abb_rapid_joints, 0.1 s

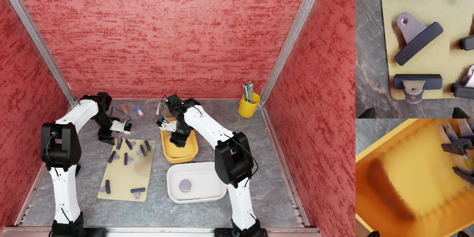R joints 31 120 109 -70 2 -36, 377 -81 128, 14 4 -99, 92 -38 12, 65. L joints -4 127 106 -69 10 91, 425 241 68, -2 -18 -98, -100 9 0, 69. Camera -128 -62 888, 63 0 -77, 0 -100 0
T_ROB_R: MoveAbsJ [31.4,120.2,108.6,-70.0,1.6,-36.2], vmax, fine, tool0;
T_ROB_R: g_MoveTo 64.6;
T_ROB_L: MoveAbsJ [-4.2,127.4,106.4,-69.0,10.5,90.7], vmax, fine, tool0;
T_ROB_L: g_MoveTo 69.5;

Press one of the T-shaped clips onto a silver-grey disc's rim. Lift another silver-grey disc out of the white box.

T_ROB_R: MoveAbsJ [35.4,109.4,93.2,-65.5,1.6,3.6], vmax, fine, tool0;
T_ROB_R: g_MoveTo 65.8;
T_ROB_L: g_MoveTo 69.9;
